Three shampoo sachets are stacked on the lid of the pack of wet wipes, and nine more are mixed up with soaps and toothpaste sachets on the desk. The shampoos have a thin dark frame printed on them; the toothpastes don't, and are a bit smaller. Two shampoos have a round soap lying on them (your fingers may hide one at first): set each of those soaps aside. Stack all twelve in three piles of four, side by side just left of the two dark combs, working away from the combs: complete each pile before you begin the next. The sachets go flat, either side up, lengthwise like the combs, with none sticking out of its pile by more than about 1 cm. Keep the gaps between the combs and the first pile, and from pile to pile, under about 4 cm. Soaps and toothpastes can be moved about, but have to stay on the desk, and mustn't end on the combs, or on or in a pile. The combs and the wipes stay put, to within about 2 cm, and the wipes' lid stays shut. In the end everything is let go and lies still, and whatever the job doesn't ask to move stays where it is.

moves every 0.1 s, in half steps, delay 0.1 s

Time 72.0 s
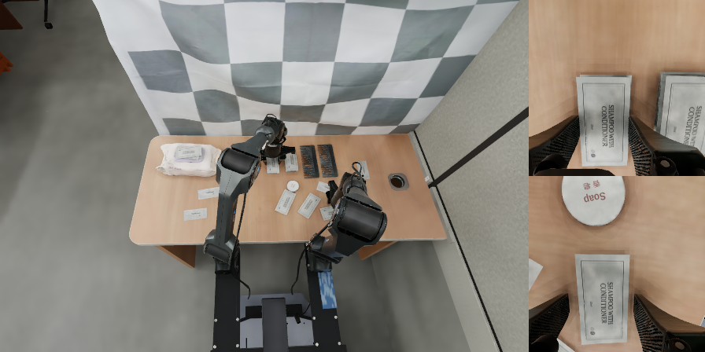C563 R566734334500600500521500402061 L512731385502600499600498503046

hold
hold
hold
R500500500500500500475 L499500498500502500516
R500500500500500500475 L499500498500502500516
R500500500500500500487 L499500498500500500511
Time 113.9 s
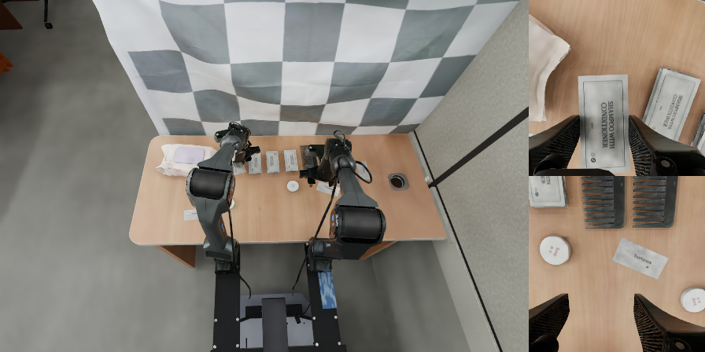C563 R553711349497600502600503501061 L479721377489599512596508526046

R537498469 L545500515516530498500
R537498469 L545500515516532498500
R526500474498498497500 L536496516516524498500
R518502477 L530496518516522498500
R515502480 L527494517514520500500
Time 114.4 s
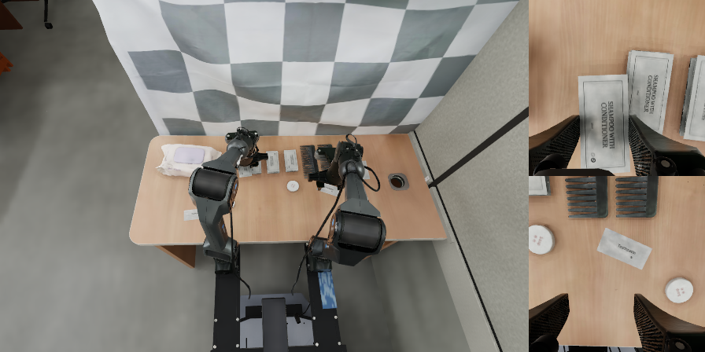C563 R557710346497600502600503501061 L485723376491598515599507512046

R513502481 L526494516514520500500
R514502482 L526494516514520500500
R513502481 L526496516514518500500
R513502481 L526496516514518500500
R512504482 L523494518514516500500
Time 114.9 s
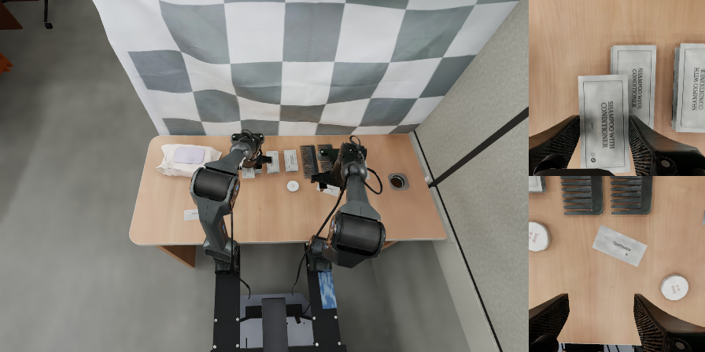C563 R560709345497600503600503502061 L488724375492598518600507502046

R508504484 L517492517513512498500
R507504485 L513490518513508498500
R505504487 L512490516510506497500
R505504487 L512490516510506497500
R503504488 L510488517510506497500
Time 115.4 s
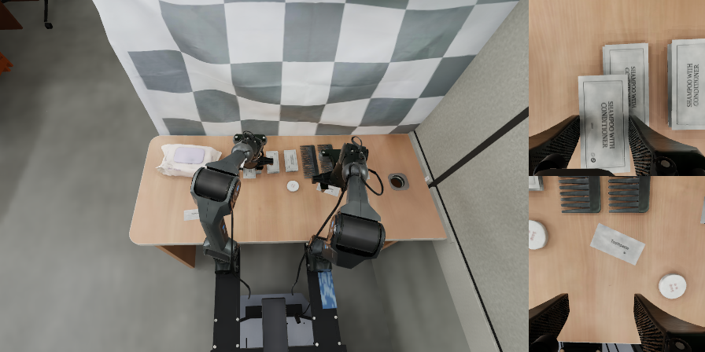C563 R560709345497600502600503502061 L489725375493598519600508499046

R502504489 L509490516510506497500
R503502493 L505492511507504500500
L503494505
hold
hold
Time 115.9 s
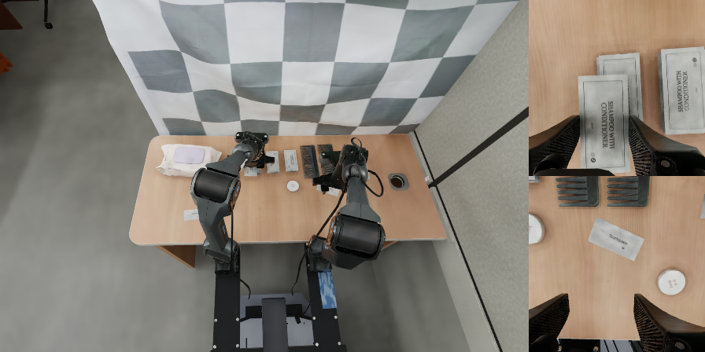C563 R561710343498600501600502502061 L491724377494597524600507496046

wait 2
L505506511
L511510522498496501500
L513514528
L513514528
L510514520497496502500
L508512519
